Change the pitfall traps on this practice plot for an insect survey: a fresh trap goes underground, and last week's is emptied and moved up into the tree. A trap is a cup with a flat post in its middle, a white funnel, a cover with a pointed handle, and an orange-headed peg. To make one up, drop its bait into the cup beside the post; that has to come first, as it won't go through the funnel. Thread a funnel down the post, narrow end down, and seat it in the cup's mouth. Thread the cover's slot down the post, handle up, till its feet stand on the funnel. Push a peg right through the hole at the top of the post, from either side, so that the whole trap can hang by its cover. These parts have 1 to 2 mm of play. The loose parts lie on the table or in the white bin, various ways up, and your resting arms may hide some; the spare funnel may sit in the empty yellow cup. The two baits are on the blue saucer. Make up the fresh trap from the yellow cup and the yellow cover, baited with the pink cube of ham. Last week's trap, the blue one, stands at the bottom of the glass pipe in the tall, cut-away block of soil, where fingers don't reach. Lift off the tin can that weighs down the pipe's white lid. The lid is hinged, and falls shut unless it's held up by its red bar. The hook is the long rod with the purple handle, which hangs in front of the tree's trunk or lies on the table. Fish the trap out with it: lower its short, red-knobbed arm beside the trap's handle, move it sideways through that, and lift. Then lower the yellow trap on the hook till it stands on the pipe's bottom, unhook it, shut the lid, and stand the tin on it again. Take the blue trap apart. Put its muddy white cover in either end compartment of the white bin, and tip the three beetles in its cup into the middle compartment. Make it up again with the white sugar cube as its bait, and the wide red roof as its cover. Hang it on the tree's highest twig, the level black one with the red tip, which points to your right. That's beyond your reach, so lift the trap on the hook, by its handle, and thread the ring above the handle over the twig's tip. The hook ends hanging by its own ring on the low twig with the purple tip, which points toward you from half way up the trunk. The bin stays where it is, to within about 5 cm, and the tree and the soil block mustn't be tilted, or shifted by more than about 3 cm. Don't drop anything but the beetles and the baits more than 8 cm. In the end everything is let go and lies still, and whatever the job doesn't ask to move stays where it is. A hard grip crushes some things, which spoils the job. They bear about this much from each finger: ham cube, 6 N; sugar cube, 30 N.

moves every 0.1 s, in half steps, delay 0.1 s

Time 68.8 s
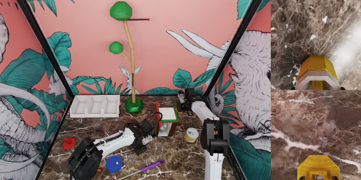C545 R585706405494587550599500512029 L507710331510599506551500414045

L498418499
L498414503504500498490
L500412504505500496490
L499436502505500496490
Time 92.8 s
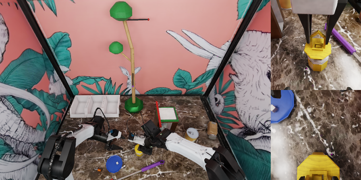C545 R506700330451586512525500597029 L484696334590541486485500401059

hold
R502506501
R502512501
R502518501
R502520501
R501514503
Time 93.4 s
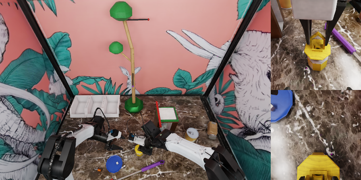C545 R506702330451586513525500597029 L484696334590541486485500401059

R499506502
hold
R501504498
R503504499
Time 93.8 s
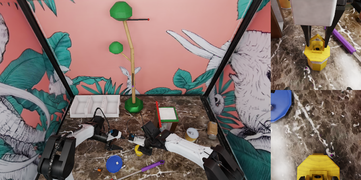C545 R506703330451586513525500597029 L484696334590541486485500401059

R503504499
R501504498
R501504498
R501504498
R501504498
R501504498
R501504498
R501504498
R502504497
R501504498498500499515
R501504498497500498515
R501504498497500498513
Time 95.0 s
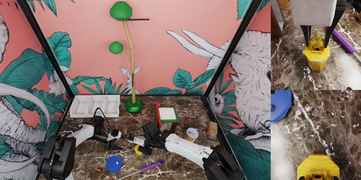C545 R506703330451586513525500597036 L484696334590541486485500401059

R500494500
R517466491500500500500
R534444485498500496500
R544422463502512497500
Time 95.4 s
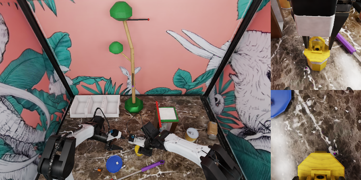C545 R507705329453588510525502597043 L484696334590541486485500401059

R548406451508524498500
R508422424512528507500
R470454398511526513500
R409488421510516527500
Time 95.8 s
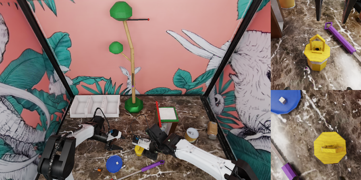C545 R511693319453587517532498595043 L484696334590541486485500401059

R366496465516512541500
R341496500518510549500
R335498503519508552500
R337502492515504550500
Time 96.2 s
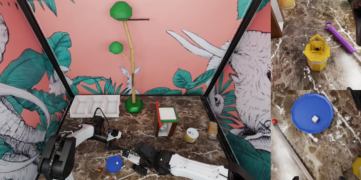C545 R494698308444581519532499595043 L484696334590541486485500401059

R338500486515502550500
R343506493514504545500
R344506499515504543500
R362502504513504537500
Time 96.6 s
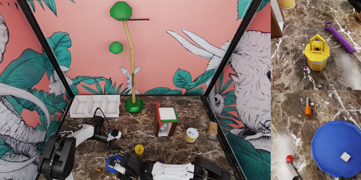C545 R474710302435573519529501596043 L484696334590541486485500401059

R382498505512504532500
R419478509509504528500
R445466512508506523500
R464458512505504519500
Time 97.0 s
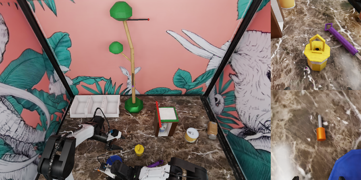C545 R462716300429568521529500596043 L484696334590541486485500401059

R468460512506504517500
R471462511505504515500
R472462509505502515500
R475468507505502512500
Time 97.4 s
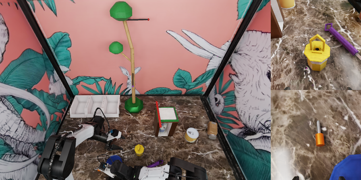C545 R460715301428565522530500595043 L484696334590541486485500401059

R484478505504502509500
R492490502
hold
hold
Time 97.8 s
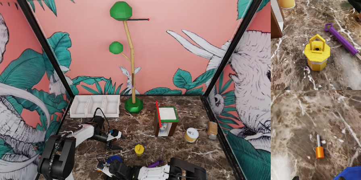C545 R457711302425561524531500595043 L484696334590541486485500401059

hold
hold
R487512506499490497484
R475520511501484498484
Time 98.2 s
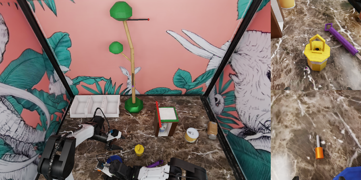C545 R457711302425561525531500595039 L484696334590541486485500401059

R475524511499482497492
R483530509499486497500
R489526507499488497500
R487522506499490497500
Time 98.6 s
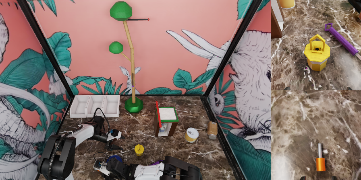C545 R453714303423561521526500597028 L484696334590541486485500401059

R488514505501492498500
R490512506
R492516507
R492520507
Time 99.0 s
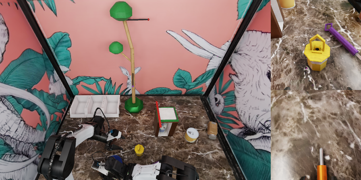C545 R450715304423561519524500597028 L484696334590541486485500401059

R492522507
R494518506
R498512503
R501508503
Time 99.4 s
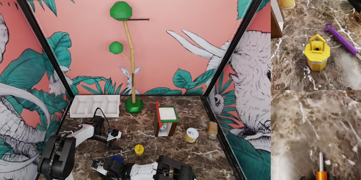C545 R448717304423561519524500597028 L484696334590541486485500401059

R503506502
R503506502
R503506502
R502506504
R502506504
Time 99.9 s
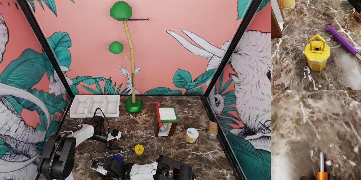C545 R448717304423561518523500597028 L484696334590541486485500401059

R502506501
hold
hold
hold
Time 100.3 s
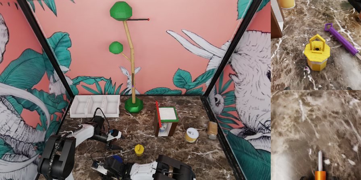C545 R448718305423561518522499598028 L484696334590541486485500401059

R500500500500500500473
R500500500500500500473
R500500500500500500490
R500500500500500500490
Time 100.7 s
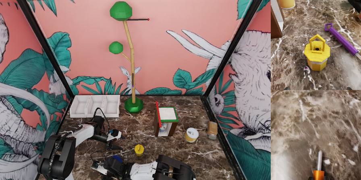C545 R448718304423561518522499598011 L484696334590541486485500401059

R500500500500500500490
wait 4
R513472498 L525498500500508484500
R525446496 L550496501500516468500
R570428489499498497490 L564510500494520462500
R614416486 L572524499490522465500
R647424489498498496490 L549514503496514475500
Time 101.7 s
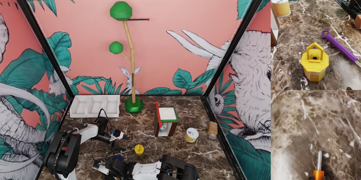C545 R453714304424562517522500598011 L490698333592532479478498402059

R656442492498496495490 L528498507502508480500
R663466496496494491490 L512488511504502484500
R668482496495492485490 L507490511504500489500
R669490497493490484490 L506494510500500491500
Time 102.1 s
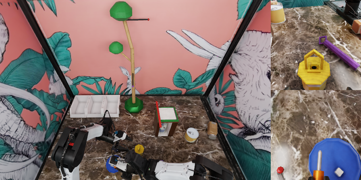C545 R478703305424562518523500597011 L494700333593526474474499403059

R668494496493490484490 L505496507499500493500
R668496492492488486490 L503498506498500495500
R666498486490484485490 L502500504
R650498511495490488490
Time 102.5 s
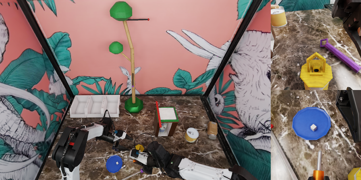C545 R503698311426565519524499597011 L495699333594523474474499403059

R633500537498494492490
R593522546493496492490
R555532549489496491490
R516522525491490495490
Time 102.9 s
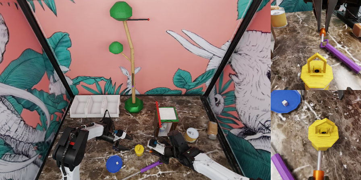C545 R524698323430568524530497595011 L495699334594522474474499403059

R500508500494490499490
R501496482497492501490
R501494482495494502490
R501494482495496502490
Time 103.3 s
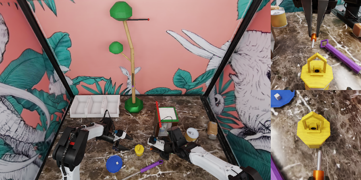C545 R525700327431569521527498596011 L495699334594522474474499403059

R501494482495496502490
R501494487
R500494491
R500494496
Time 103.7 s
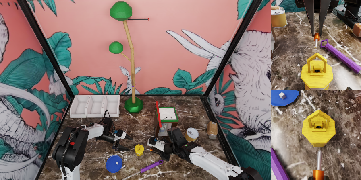C545 R525700325430569518525500597011 L495699334594522474474499403059

hold
hold
hold
hold
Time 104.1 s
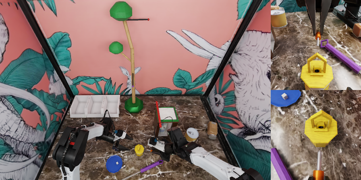C545 R525700324430569518525501597011 L495699334594522474474499403059

R494502506 L519504499503500499500
R488504509502496501490 L536508497
R482510511 L549510491
R481516510500494500490 L550504489503502499500
R484518507 L535494499
